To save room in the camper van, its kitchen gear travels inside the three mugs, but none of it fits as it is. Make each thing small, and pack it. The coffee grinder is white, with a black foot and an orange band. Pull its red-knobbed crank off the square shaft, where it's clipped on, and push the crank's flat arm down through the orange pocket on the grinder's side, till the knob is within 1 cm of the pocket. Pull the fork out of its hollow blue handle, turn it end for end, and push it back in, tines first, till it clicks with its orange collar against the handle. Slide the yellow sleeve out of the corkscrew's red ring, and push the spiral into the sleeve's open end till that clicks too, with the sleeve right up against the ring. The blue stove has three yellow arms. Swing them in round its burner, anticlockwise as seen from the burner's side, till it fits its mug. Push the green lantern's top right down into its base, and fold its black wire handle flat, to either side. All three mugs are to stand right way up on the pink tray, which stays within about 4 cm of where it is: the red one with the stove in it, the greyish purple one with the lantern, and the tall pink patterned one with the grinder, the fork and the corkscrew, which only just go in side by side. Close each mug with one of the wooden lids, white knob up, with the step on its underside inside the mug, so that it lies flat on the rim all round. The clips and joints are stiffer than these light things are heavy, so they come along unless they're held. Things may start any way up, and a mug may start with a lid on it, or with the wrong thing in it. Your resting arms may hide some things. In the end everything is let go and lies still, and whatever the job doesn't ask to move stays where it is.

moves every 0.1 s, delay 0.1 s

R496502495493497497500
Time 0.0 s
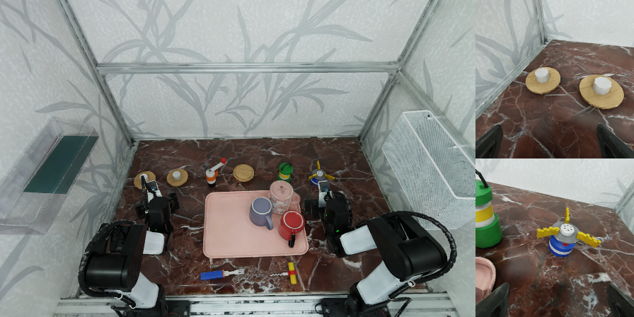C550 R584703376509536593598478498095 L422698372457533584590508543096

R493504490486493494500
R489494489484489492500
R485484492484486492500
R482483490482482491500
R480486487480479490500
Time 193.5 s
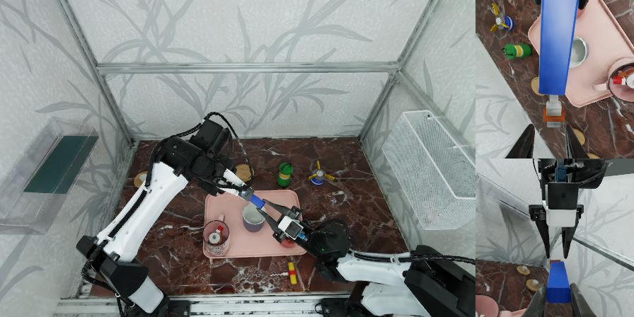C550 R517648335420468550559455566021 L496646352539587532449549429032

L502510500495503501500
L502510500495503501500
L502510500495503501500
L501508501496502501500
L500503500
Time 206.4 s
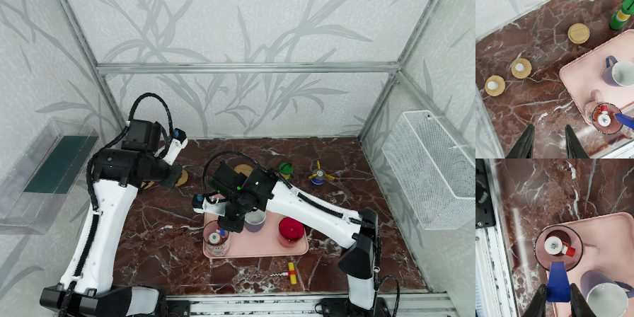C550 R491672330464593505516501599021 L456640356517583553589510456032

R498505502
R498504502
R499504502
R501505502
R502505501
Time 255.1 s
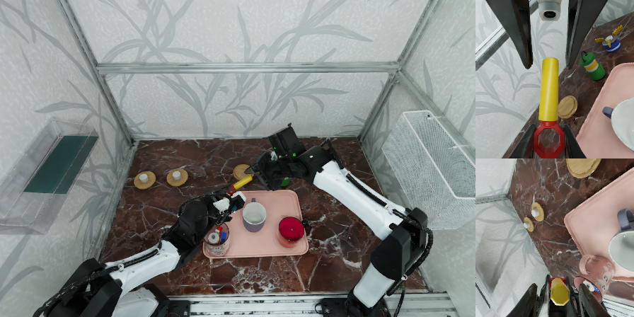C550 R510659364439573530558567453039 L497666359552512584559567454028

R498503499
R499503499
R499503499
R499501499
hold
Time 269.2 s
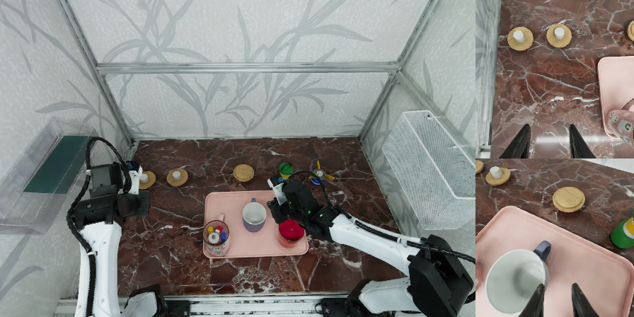C550 R535689361460566564587504550025 L429661344499582557600500502040

R545506556519499506500
R538516556517500504500
R533521555516501502500
R512520548514499502500
R494515542512496502500
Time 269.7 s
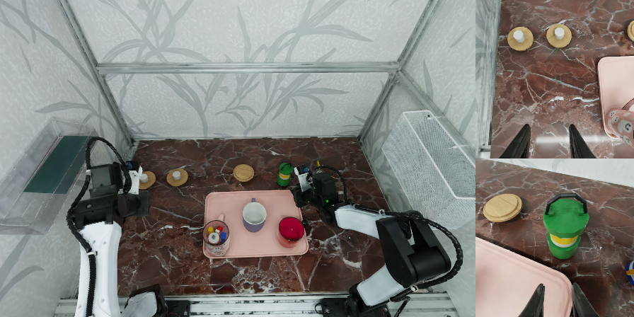C550 R557701382467558574592502539025 L429661344499582557600500502040

R483495530512494502500
R485479521513494503500
R488474511512495503500
R489478506509495502500
R490482503508495502500
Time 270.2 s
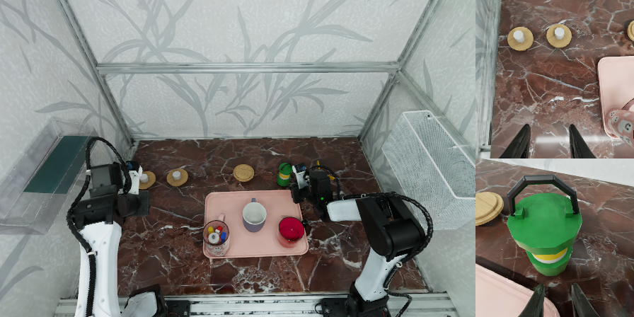C550 R558709392468555577593501537025 L429661344499582557600500502040

R490483502507495502500
R491485502506495501500
R494489500504496501500
R497491500503498501500
R499493500
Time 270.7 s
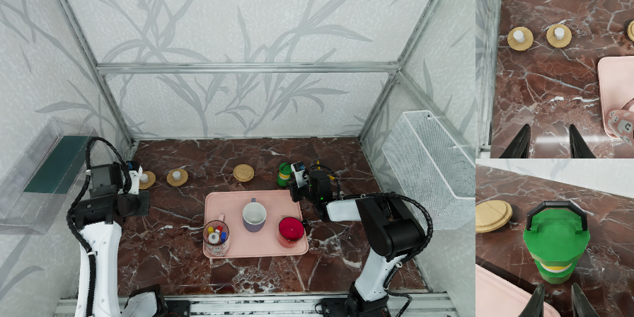C550 R556706392464551578591500541025 L429661344499582557600500502040

R500497499
R501501498
R501504498
R501504498
R501504498
R501504498
R501504498
R501504498
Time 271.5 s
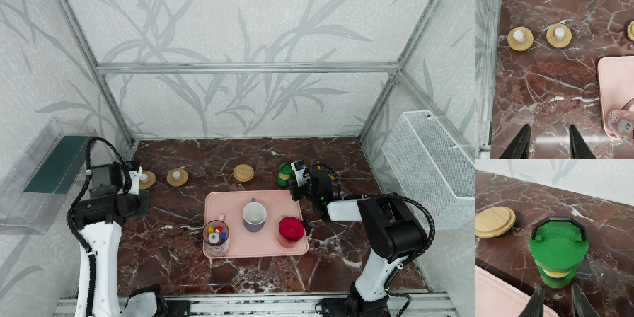C550 R556704393464549579591500542025 L429661344499582557600500502040

R501503499
R500502499
hold
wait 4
R501501500499500499540
R501501500499500499540
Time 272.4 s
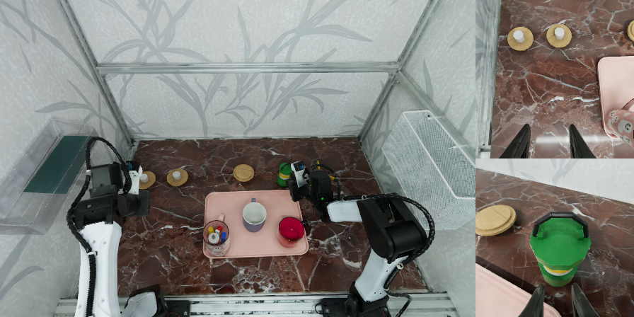C550 R555704392463549579591500542033 L429661344499582557600500502040

R501501500499500500537
R501500501500500500516
R500499501500500500509
hold
hold
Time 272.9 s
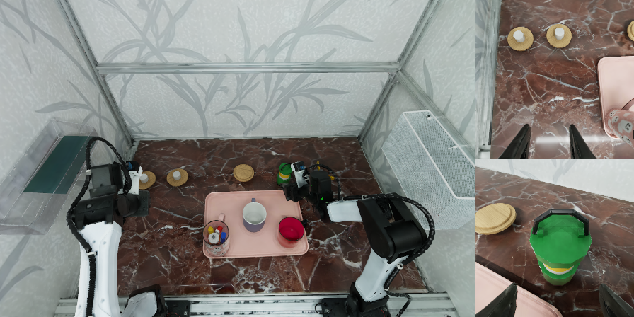C550 R556705392464550578591500542079 L429661344499582557600500502040

R500499501
R496502510
R492506517502500500500
R492507518
R491512517
R492512514
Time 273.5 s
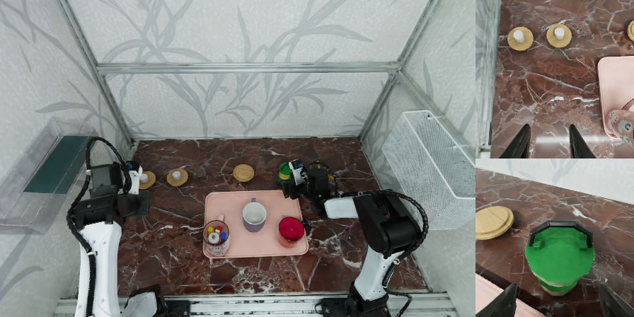C550 R554706395463550578591500543079 L429661344499582557600500502040

R492508516
R493507515502499501500
R494506513
R494505512
R494505511
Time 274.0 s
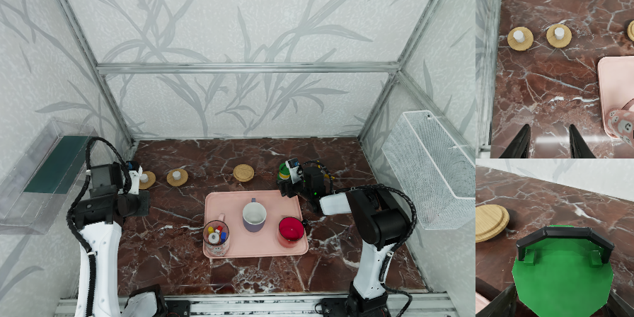C550 R552709399463550578590499543079 L429661344499582557600500502040

R494506511
R494507510
R495506508
R495504505
R496503504
